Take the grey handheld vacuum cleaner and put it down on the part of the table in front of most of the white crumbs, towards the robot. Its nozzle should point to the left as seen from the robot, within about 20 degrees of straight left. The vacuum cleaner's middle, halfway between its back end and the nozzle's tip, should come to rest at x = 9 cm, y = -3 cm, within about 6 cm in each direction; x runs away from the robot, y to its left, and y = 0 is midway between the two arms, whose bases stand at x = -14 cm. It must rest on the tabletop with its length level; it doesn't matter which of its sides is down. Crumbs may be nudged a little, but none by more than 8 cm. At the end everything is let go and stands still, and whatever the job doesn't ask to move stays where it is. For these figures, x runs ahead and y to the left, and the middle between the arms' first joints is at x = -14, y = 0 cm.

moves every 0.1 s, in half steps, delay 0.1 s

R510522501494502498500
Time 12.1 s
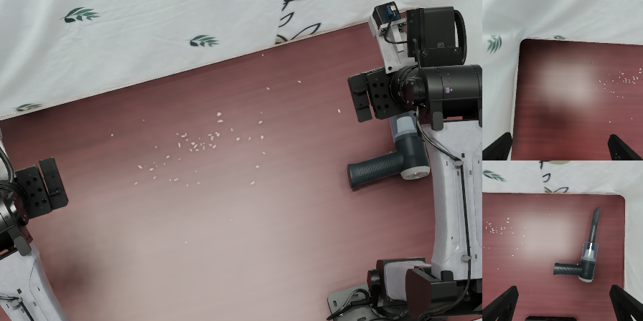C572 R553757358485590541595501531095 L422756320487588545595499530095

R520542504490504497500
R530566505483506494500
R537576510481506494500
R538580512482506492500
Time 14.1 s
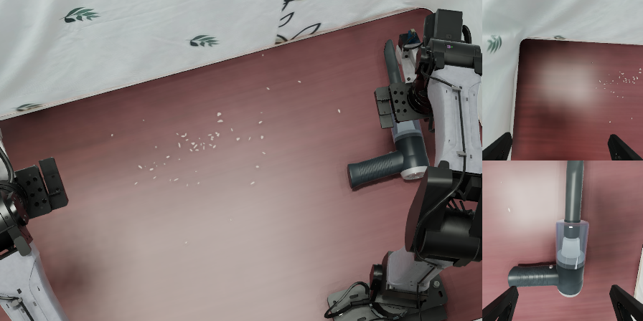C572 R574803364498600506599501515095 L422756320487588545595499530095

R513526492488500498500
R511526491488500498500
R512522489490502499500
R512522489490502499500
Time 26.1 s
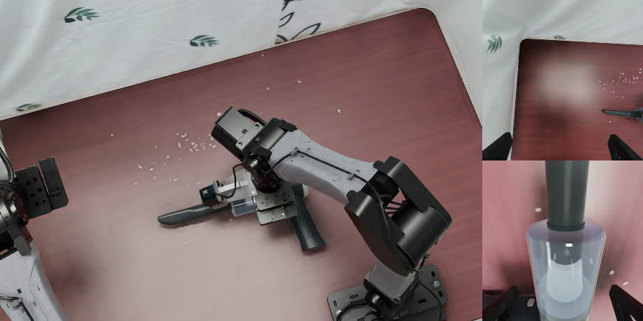C572 R511820335501600500472501596094 L422756320487588545595499530095

R517368487
R525406481494500492500
R526434479494502492500
R523462480494502492500
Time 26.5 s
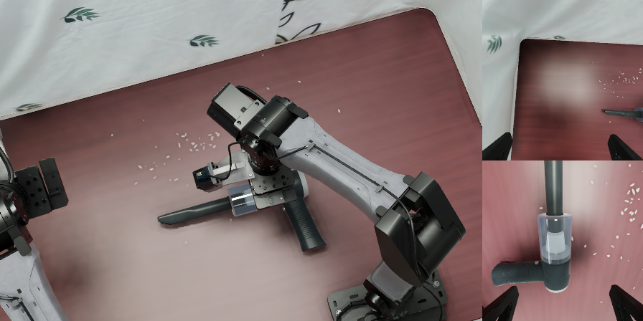C572 R510802336499600501472499596094 L422756320487588545595499530095

R517474487
R511480493
R508482496
R504484499
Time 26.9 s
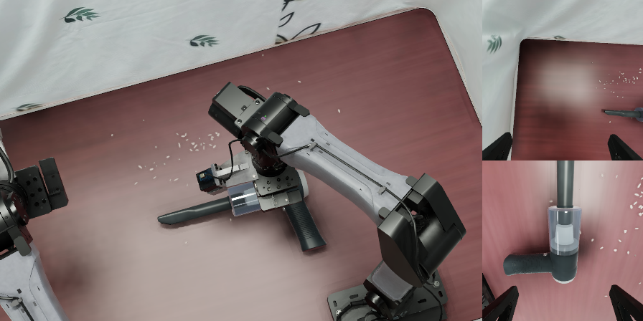C572 R512800334503600498472503596094 L422756320487588545595499530095

R503484499
R502484501
R500488500
R500494500
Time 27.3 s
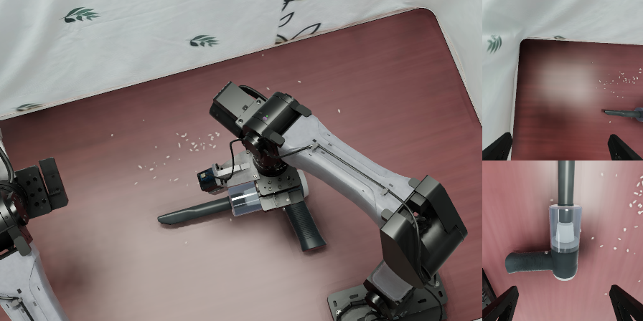C572 R512799334502600499472502596094 L422756320487588545595499530095

hold
hold
hold
hold
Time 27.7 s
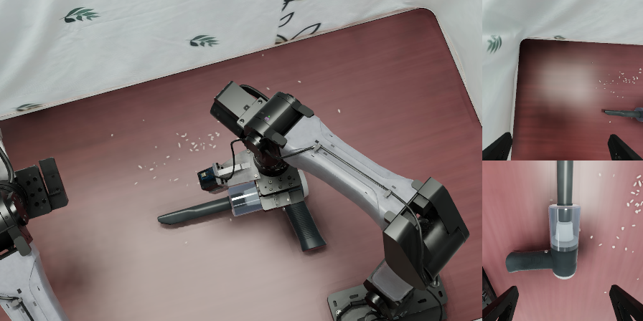C572 R512798334502600499473501596094 L422756320487588545595499530095

hold
hold
hold
hold
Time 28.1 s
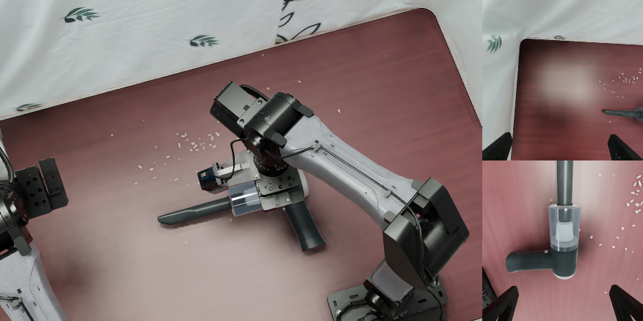C572 R512798334502600499473501596094 L422756320487588545595499530095

hold
hold
hold
hold
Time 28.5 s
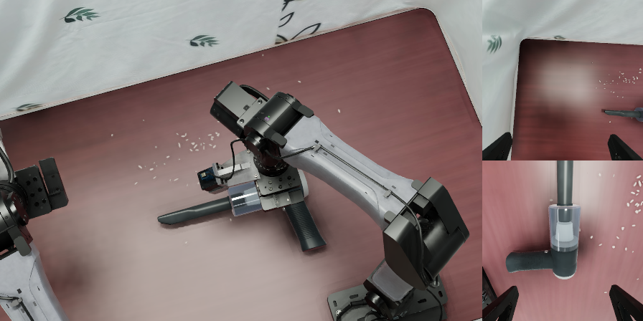C572 R512798334502600499473501596094 L422756320487588545595499530095

hold
hold
hold
hold
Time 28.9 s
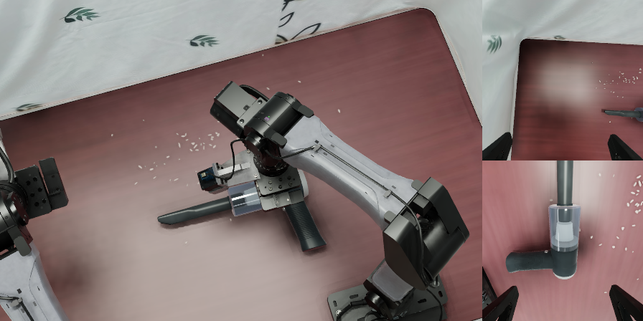C572 R512798334502600499473501596094 L422756320487588545595499530095

done
